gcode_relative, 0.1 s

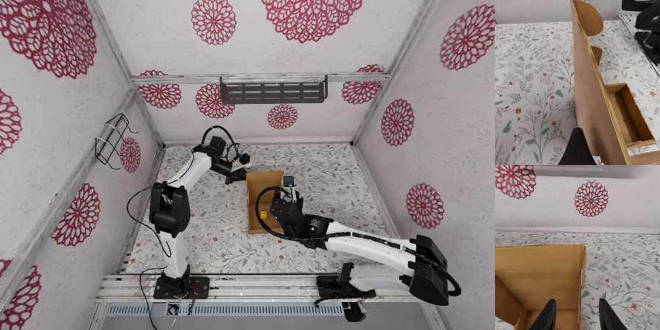R 282 -80 243, 96 1 -29, 2 -100 2, 41. L 368 46 194, -10 -85 -51, -99 12 1, 0. Camera -126 41 891, 63 1 -78, -1 -100 -2

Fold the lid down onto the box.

T1 G91 G1 X-0.7 Y-5.2 Z-0.4 A-0.1 B0.1 C2.8 S36.7
